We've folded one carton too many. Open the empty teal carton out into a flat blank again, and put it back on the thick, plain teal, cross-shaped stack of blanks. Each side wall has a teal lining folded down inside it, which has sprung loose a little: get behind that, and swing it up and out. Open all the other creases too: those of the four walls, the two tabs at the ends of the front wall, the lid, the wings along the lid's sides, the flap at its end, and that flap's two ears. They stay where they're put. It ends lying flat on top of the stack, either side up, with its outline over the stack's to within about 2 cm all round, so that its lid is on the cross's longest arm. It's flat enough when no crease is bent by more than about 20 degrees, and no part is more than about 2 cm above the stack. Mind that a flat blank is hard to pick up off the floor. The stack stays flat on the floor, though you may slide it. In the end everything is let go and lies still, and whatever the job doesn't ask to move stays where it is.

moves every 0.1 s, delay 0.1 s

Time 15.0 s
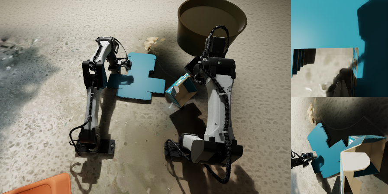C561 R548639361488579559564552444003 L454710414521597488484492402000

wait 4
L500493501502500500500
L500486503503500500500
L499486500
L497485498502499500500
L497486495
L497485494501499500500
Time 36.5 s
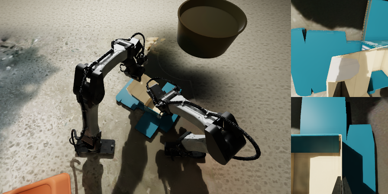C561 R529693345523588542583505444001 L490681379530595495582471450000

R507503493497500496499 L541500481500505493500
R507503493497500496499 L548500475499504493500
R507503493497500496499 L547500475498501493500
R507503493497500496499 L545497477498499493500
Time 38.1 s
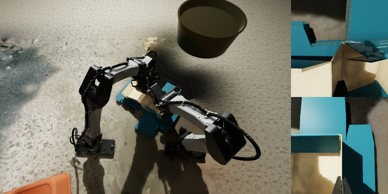C561 R529693344523588542583505444001 L504698365534593486579463451000

R507503493497500496499 L489517504508504503500
R507503493497500496499 L493512504512504510500
R507503493497500496499 L497507504516504516500
R507503493497500496499 L497505504518503520500
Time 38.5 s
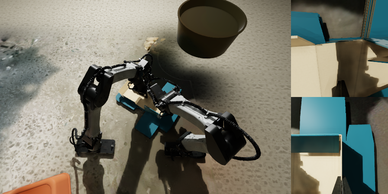C561 R529693344523588542583505444001 L500705365529595489580470448000

R507503493497500496499 L495505504519501521500
R507503493497500497499 L493508504519500522500
R507503493497500496499 L494507504514499517500
R507503493497500496499 L493507504509498511500
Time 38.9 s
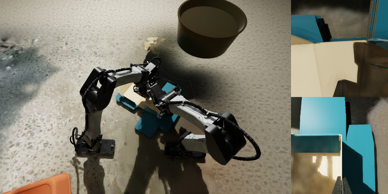C561 R529693344523588542583505444001 L500705365512599504581493442000

R507503493496500496499 L481500509505498507500
R507503493496500496499 L469494513503498505500
R507503493496500496499 L469493512503499504500
R507503493496500496499 L463490517503499504500
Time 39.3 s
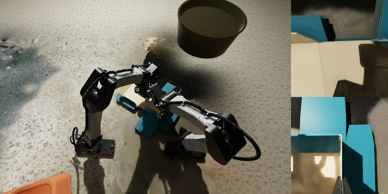C561 R529693344523588542583505444001 L498705366509599506582496443000

R507503493496500496499 L466487516503501504500
R507503493496500496499 L469485514503503503500
R507503493496500496499 L478485509503503502500
R507503493496500496499 L483484507503504501500
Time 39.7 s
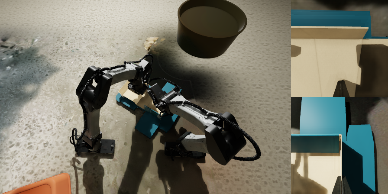C561 R529693344523588542583505444001 L488705372507600507584498446000

R506503493497500497499 L486484506503504501500
R506503493497500496499 L486484507503503501500
R506503493497500497499 L487483508503502500500
R506503493496500497499 L490482507504503500500
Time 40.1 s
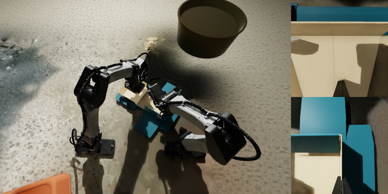C561 R529693344523588542583505444001 L483704374506600506583499445000

R506503493497500497499 L492482507504503500500
R506503493497500497499 L493481507504503499500
R506503493497500497499 L492481508504502499500
R506503493497500497499 L494481508504502499500
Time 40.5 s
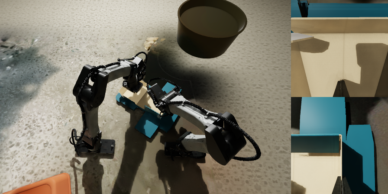C561 R529693344523588542583505444001 L481704375505600506583499444000

R506503493497500497499 L497481507504502499500
R506503493497500497499 L500481505505503499500
R506503493497500497499 L502481505505502499500
R506503493497500497499 L502481506505502499500
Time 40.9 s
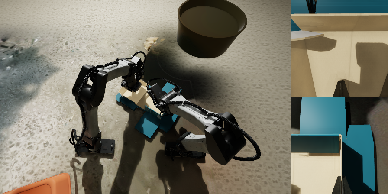C561 R529693344523588542583505444001 L479704376505600505583499444000

R506503493497500497499 L502481505505502499500
R506503493497500497499 L502483505504502499500
R506503493497500497499 L502487505503501499500
R506503493497500497499 L501494504
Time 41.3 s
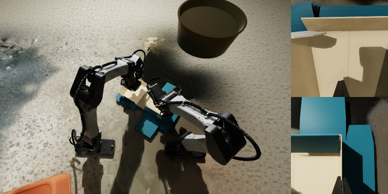C561 R529693344523588542583505444001 L479700376506599508582499443000

R506503493497500497499
R506503493497500497499
R506503493497500497499
R506503493497500497499
R506503493496500497499
R506503493497500497499 L488501509
R506503493497500497499 L475501517
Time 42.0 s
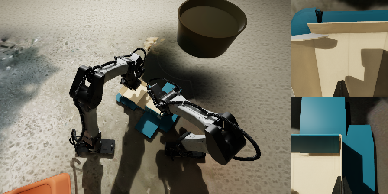C561 R529693344523588542583505444001 L479699377506599509582500442000

R506503493497500497499 L477501516
R506503493497500497499 L477507515
R506503493497500497499 L480513513
R506503493497500497499 L484524511497502501500
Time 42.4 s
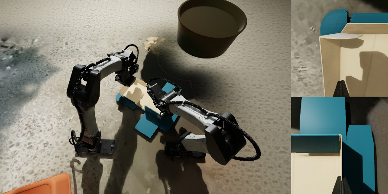C561 R529693344523588542583505444001 L471698383506599511583501445000

R506503493496500497499 L486533511495500502500
R506503493497500497499 L494532507495500502500
R506503493497500497499 L499524505497501501500
R506503493497500497499 L511505505499501500521
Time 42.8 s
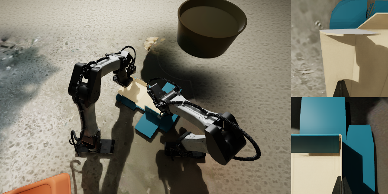C561 R529693344523588542583505444001 L466703383503600506583500444000

R506503493496500497499 L520492505500500499521
R506503493497500497499 L530491514501500499535
R506503493497500497499 L536498516500499499521
R506503493497500497499 L527509510497498500511
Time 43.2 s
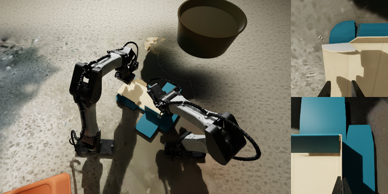C561 R529693344523588542583505444001 L474696390507599513582502442041

R506503493497500497499 L522518512495497501509
R506503493497500497499 L521520516494497501509
R506503493497500497499 L521521521495497501505
R506503493497500497499 L520522519495498501500
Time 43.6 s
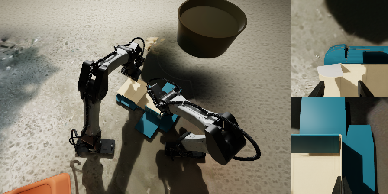C561 R529693344523588542583505444001 L481696397508599514582502443050

R506503493497500497499 L512532507494498502500
R506503493497500497499 L506541500494498502500
R506503493497500497499 L503539494494498502500
R506503493497500497499 L502533494495498501500
